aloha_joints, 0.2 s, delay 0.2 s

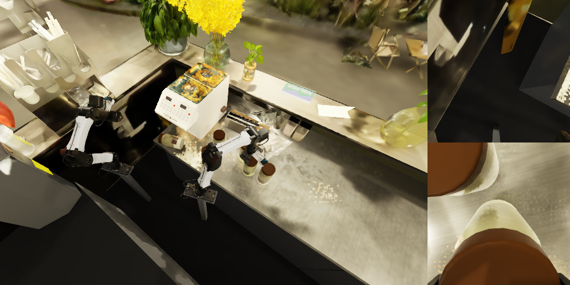R joints -43 104 102 -84 12 82, 233 -572 195, -8 -20 -98, -82 57 -5, 82. L joints 11 58 74 -71 2 2, 237 350 274, 57 7 -82, 14 -99 1, 93. Camera -357 -505 1226, 52 16 -84, 29 -96 0
[0.194, 1.009, 1.287, -1.234, 0.041, 0.034, 0.99, -0.743, 1.816, 1.789, -1.466, 0.208, 1.433, 0.86]

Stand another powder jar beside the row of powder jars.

[0.215, 1.005, 1.306, -1.236, 0.082, 0.018, 1.00, -0.741, 1.947, 1.875, -1.478, 0.202, 1.436, 0.65]
